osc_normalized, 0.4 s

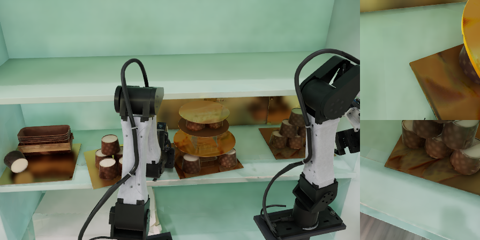R 142 -411 141, 77 14 -62, 17 -98 -1, 91. L 401 71 12, 84 -35 -42, -39 -92 0, 0. Camera -571 253 680, 85 -21 -48, -24 -97 0

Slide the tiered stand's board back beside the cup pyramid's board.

[0.000, 0.000, 0.000, 0.000, 0.000, 0.000, -1.00, 0.009, -0.045, 0.005, 0.009, -0.005, -0.049, 1.00]
